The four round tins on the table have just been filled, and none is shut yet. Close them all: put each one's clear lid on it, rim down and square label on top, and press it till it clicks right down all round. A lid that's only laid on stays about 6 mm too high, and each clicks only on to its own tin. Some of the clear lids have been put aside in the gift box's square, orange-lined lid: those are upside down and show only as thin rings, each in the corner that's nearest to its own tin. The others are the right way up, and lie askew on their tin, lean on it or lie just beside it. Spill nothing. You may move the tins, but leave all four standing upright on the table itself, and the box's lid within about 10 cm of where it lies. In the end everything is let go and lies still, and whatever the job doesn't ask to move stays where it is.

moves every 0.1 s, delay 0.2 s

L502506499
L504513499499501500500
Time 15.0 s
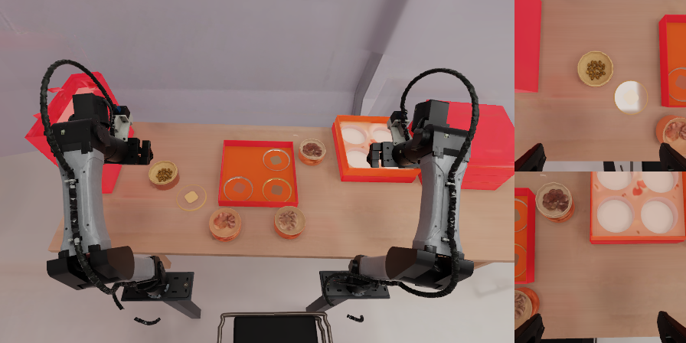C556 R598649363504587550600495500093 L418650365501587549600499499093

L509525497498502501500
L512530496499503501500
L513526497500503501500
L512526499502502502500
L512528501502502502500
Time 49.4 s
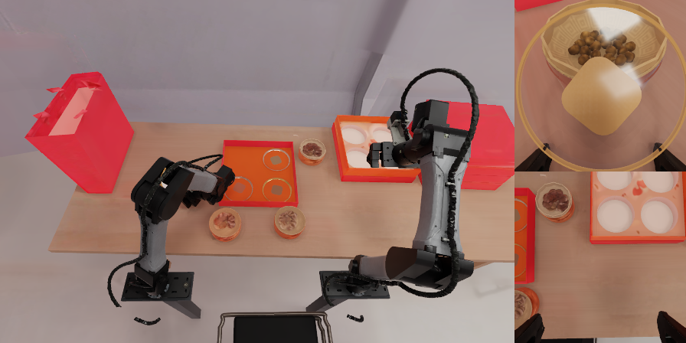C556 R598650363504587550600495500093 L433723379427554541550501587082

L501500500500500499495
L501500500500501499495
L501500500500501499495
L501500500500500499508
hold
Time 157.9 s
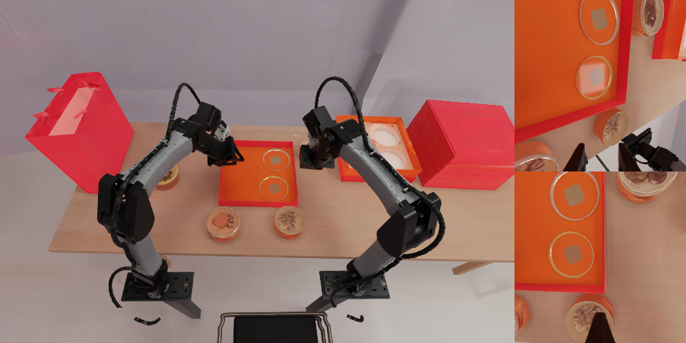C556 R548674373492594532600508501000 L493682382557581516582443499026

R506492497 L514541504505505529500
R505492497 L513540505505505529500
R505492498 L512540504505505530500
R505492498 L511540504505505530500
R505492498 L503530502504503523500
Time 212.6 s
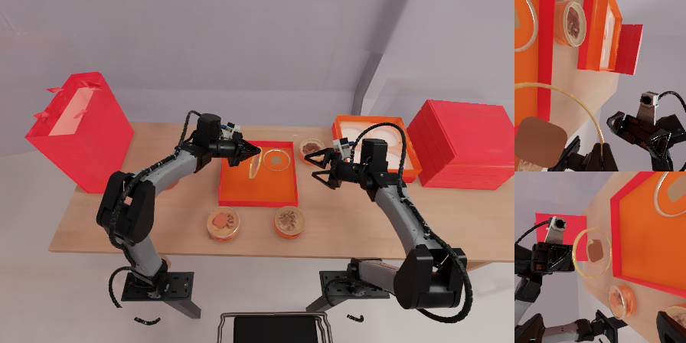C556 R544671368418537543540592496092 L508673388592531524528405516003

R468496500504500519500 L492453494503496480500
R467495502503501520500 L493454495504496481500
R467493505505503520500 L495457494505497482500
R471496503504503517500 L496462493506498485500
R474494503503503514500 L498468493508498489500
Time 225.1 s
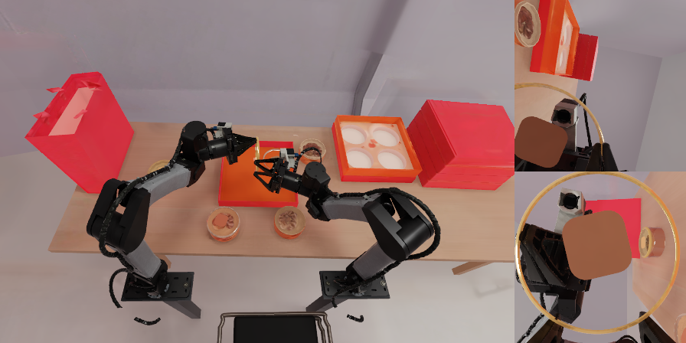C556 R505673369409502541503600501063 L506660388594506534500402519003

L502500497
L502500497
L502500497
L502500497
L501500497
L501500497
L501500497
L501500497
L501500497
L501500497
L501500497
L501500498
L501500498
L501500498
L501500498
L501500498
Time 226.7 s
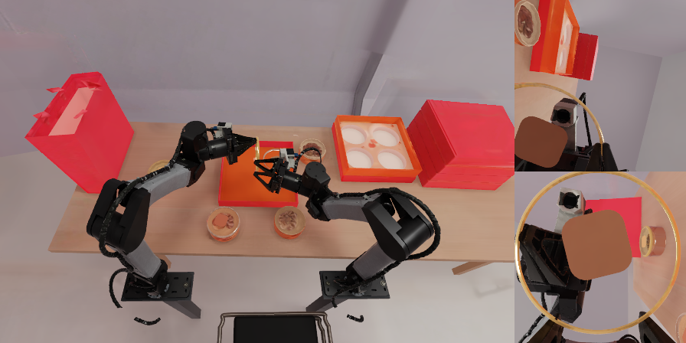C556 R505673369409502541502600501063 L506660388594506533500402519003

L501500498
L501500498
L501500498
L501500498
L501500498
R500500501501501500530
R500500501501501500530
R500501500500500500516
R500502499 L497500507501495500500
L497500508501495500500
R499501498 L497500508501495500500
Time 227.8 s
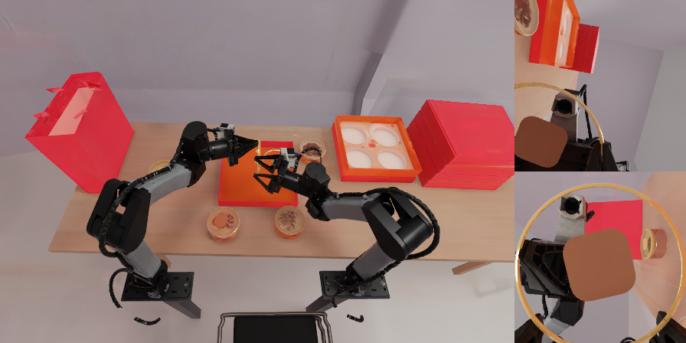C556 R505673369409501542502600502092 L507660385596506528500402519003

R499501500 L497500508500495500500
R499501503 L497500508501495500500
R499501503 L497500508501495500500
L497500508501495500500
L497500507501496500500
L497500506501496500500
L498499506501496500500
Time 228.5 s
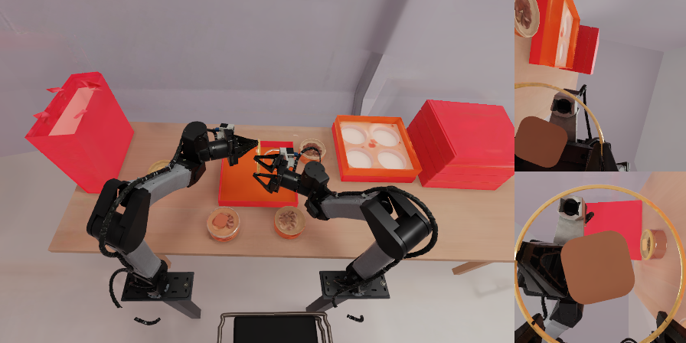C556 R504673370409501542502600501092 L507661386595506529500402519003

L498500506501497500500
L498499506501497500500
L498499506501497500500
L498500506500497500500
L498500506500496500500
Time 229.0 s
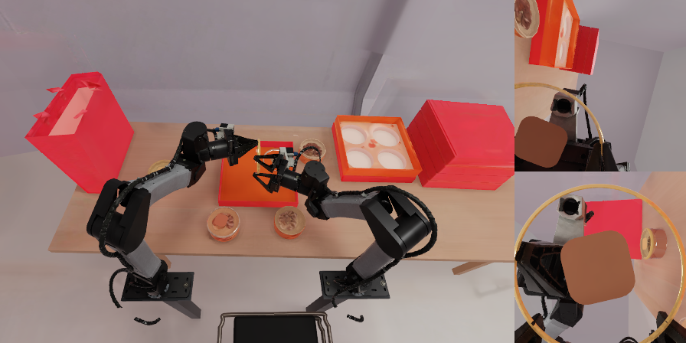C556 R504673370409501541502600501092 L507660386595506529500402519003

L498500506500497500500
L498500506501497500500
L498500506501497500500
L498500506501497500500
L498500506500497500500
L498500506500497500500
L498500506500497500500
L498500506501497500500
L498500506501497500500
L498500506500497500500
L498500505500497500500
L498500505500497500500
L498500506501497500500
L498500506501497500500
L498500506500497500500
L498500505500497500500
L498500506500497500500
L498500506501497500500
L498500506501497500500
R501500499 L498499505501497500500
R502500498 L498500505500497500500
R502500498 L498500506500497500500
R502500498 L498500506500497500500
R502500498 L498499505501497500500
R502500498 L498500505501497500500
R502500498 L498500506501497500500
R502500498 L498499505501497500500
R501500498 L498499505501497500500
R501500498 L498500505501497500500
L498500506501497500500
L498500506501497500500
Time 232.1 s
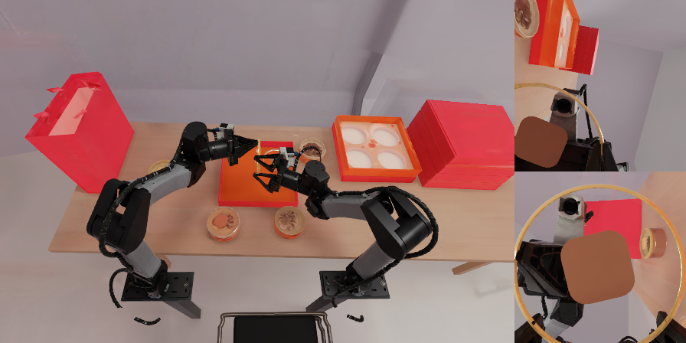C556 R504673370409502541502600501092 L507660386595506529500402520003

R501501498 L498500505501497500500
R501501498 L498500505501497500500
R501501498 L498500505501497500500
R501501498 L498500505501497500500
R501501498 L498500505501497500500
L498500506501497500500
L498500505
L498499504
L498499504
L498499504
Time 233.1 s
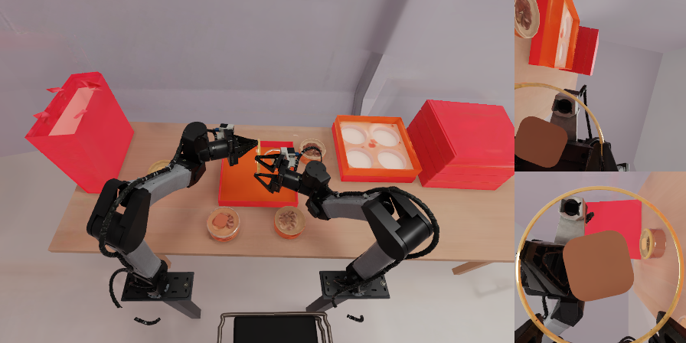C556 R505673370409502541502600501092 L507661386595506530500402520003

L498499504
L498499504
L498499504
L498499504
L499499503
L499499502
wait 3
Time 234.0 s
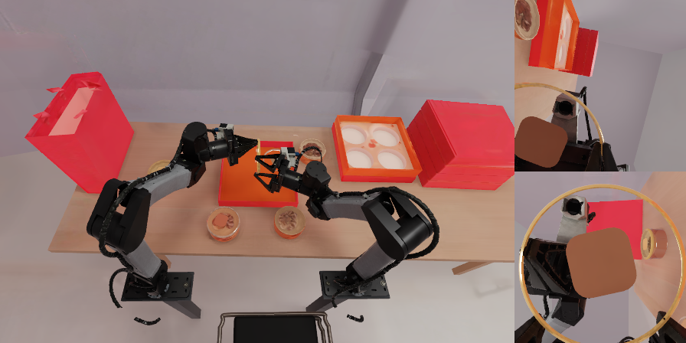C556 R505673370409501541502600502092 L507661386595506531499402519003

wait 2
R499502500500500499495
R499502500500500499495
R500502501500500499495
R500501501500500500495
R500501501500500500495
R499501500500500500495
R500501501500500500495
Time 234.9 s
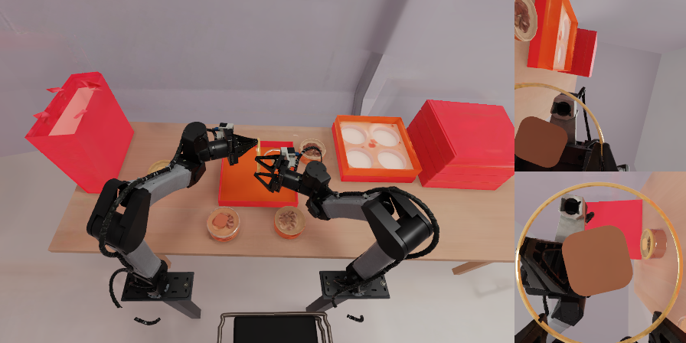C556 R505673370409501541502600502084 L507660387595505531499402518003

R500501501500500500495
R500501501500500500495
R499501500500500500508
hold
hold
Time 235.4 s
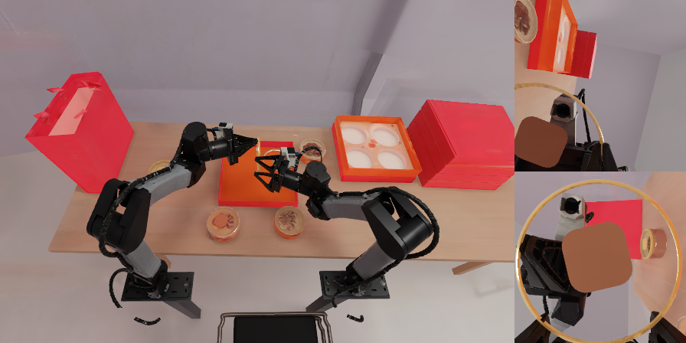C556 R505673370409501541502600502081 L507660387595505532499402518003

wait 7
L501501499499500501514
L501501499499500501506
hold
L499497502
R500503500 L499495503
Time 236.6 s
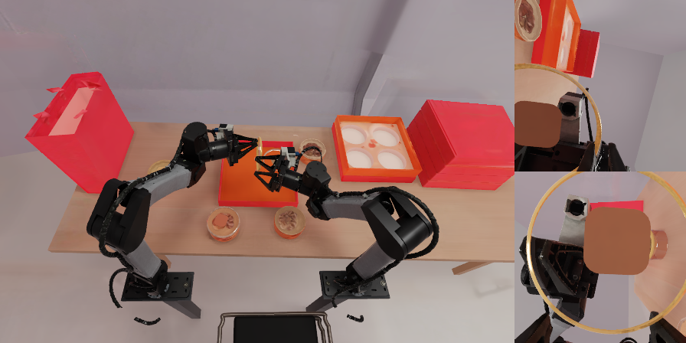C556 R505672370409500542501600503080 L507662387595507531501402521008

R500503500 L499494502
R500503500 L500494502
R499502499 L500494502
R499502499 L500494502
R499502499 L499494503
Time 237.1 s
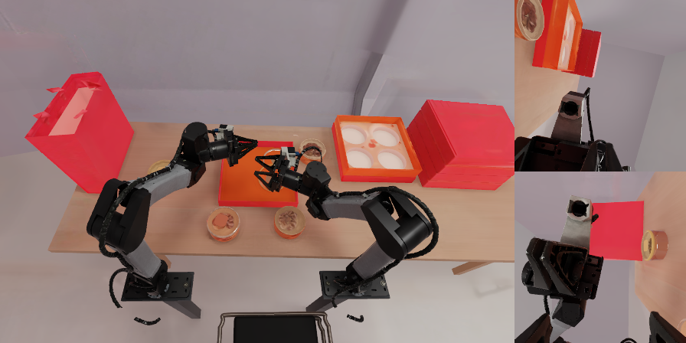C556 R505672370409500542501600503080 L507662387595507531501402521008

L499494503
L499494503
L500494502
L500494502
L499494502
L499494503
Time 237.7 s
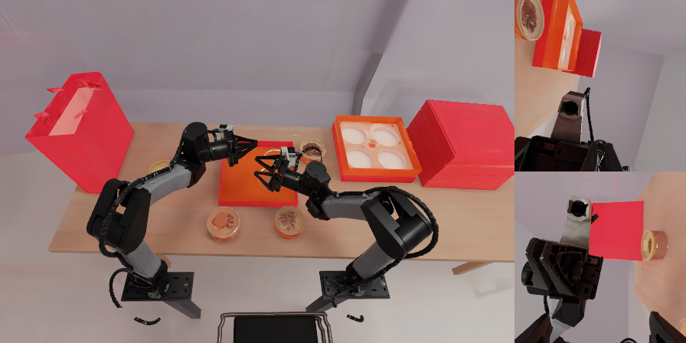C556 R505673370409500542501600502080 L507662387595507531501402521008

L499494503
L500494502
L500494502
L500494502
L499494502
L499494502
L499494503
L500494502
L500494502
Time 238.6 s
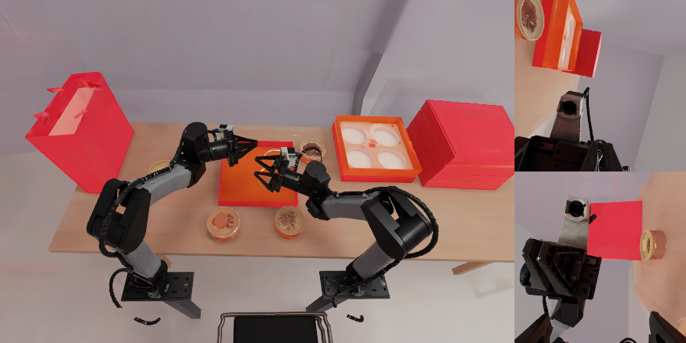C556 R505673370409501542502600502080 L507662387595507531501402521008

L499494502
L499494503
L499494503
L500494502
L500494502
L499494502
L499494503
L499494503
L500494502
R515497500500500499514 L500494502
R530496499500500498513 L500494502
R539494497500500498507 L499494503
R543490494501499494500 L504501502504501505515
R541489491501497489500 L508507501507503511515
R532493490500497487500 L509509501507503513509
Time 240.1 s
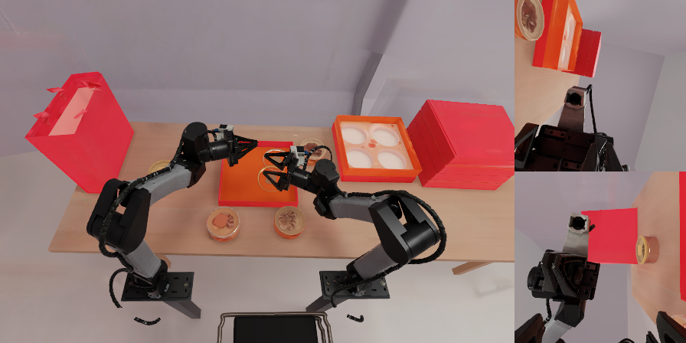C556 R516672373411503545504600501092 L507662387595508531501402520014

R532496490499496484500 L513516499507504516500
R532496492498496480500 L514525498506505520500
R528498493498497483500 L512525499504504518500
R532497491498497481500 L511527499504504520500
R534501488497496480500 L511529498505504521500
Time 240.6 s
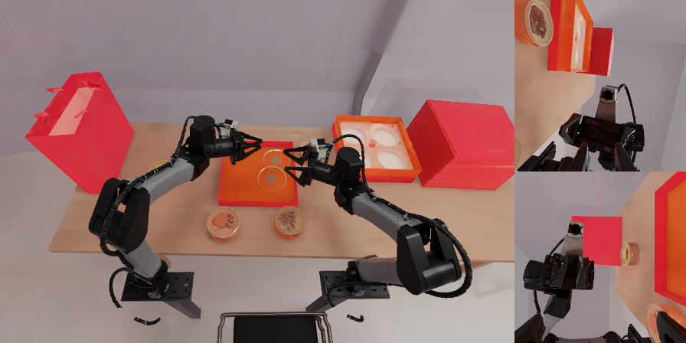C556 R530667374413516547520598503092 L510663387594519527517402510023

R530501489497497483500 L510526499505503518500
R532497487498497482500 L510527498505504520500
R533498484497496481500 L510529498505504521500
R528495486498496483500 L508524499505503519500
R533497487498497482500 L509525497506504520500
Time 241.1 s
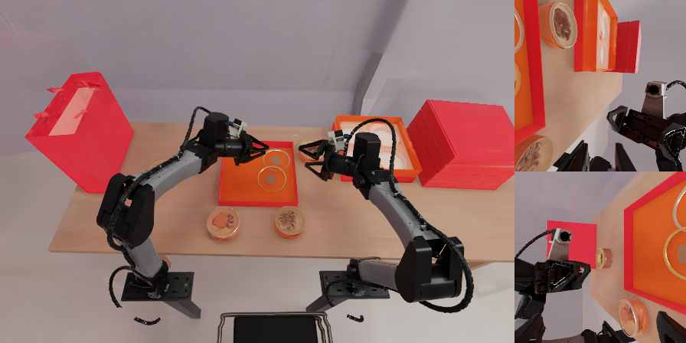C556 R544665375420536548542591502092 L515670387590537524538408502023

R534503486495497481500 L508528497506504522500
R530503488495498484500 L507524499505503519500
R534500488496498482500 L507526498505504520500
R535500487496498480500 L506528498505504522500
R532499489497499483500 L506523499505503519500
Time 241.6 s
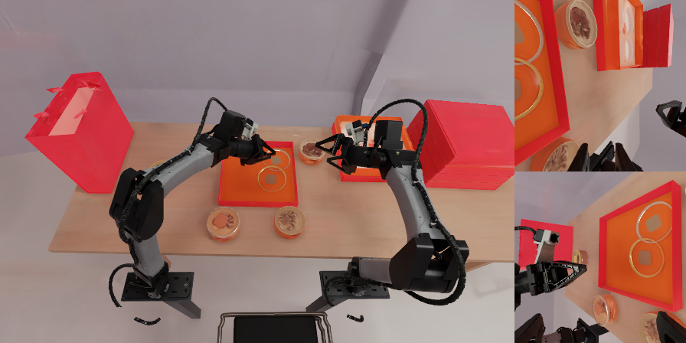C556 R559660375430553548562578503092 L519677386580556523558419492023

R519502488497498489500 L507526498506504521500
R506505487496498494500 L507529497507504524500
R501503490497498497500 L509530499508505527500
R500500494 L509533497508505528500
R500498496 L507534497508505529500
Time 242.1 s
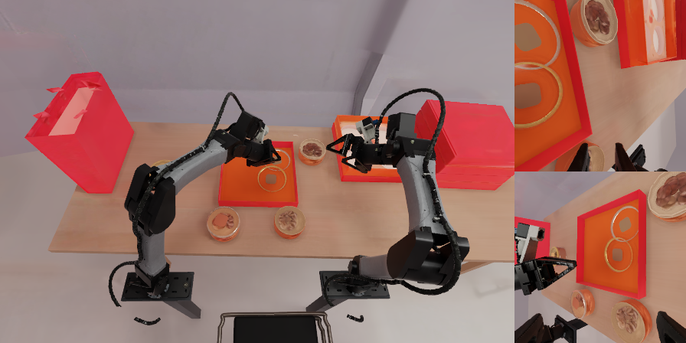C556 R567660374438563547572569503092 L524683386568569523573434482023

R500497496 L504535497508505530500
R499496497 L503534498509505531500
R499496497 L502534498509505531500
R499496497 L501533497509504531500
R500496497 L500533497509504532500
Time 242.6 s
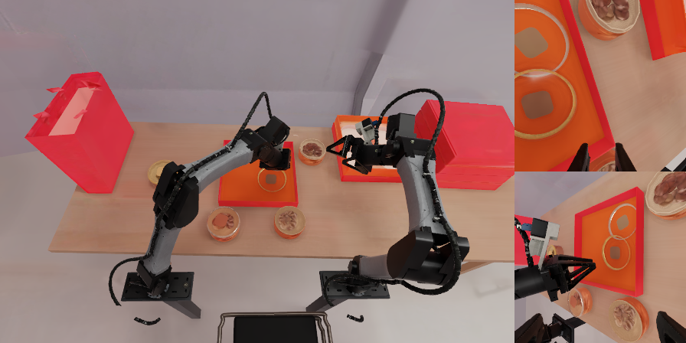C556 R567660373439564546573568503092 L532692386547584527587461469023

R500496497 L498534497508504531500
R499496497 L495533498507503528500
R499496497 L489528498505502523500
R499496497 L485525498503500517500
R499496497 L485520499502499512500
